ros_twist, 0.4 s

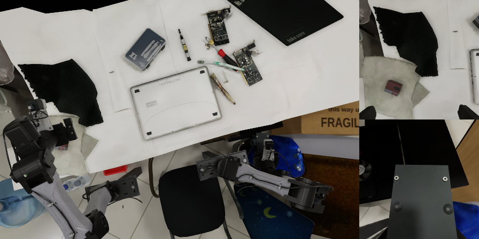R 16 -443 176, 67 -17 -72, -20 -98 4, 57. L 274 281 633, 49 2 -87, 1 -100 -2, 92. Camera 144 -79 1554, 6 -2 -100, -23 -97 0

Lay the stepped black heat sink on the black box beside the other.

right_twist: {linear: {x: 0.000, y: 0.000, z: 0.000}, angular: {x: -0.01, y: 0.01, z: 0.00}}
right_gripper: {position: 0.042}
left_twist: {linear: {x: 0.000, y: 0.000, z: 0.000}, angular: {x: 0.00, y: 0.00, z: 0.00}}
left_gripper: {position: 0.092}
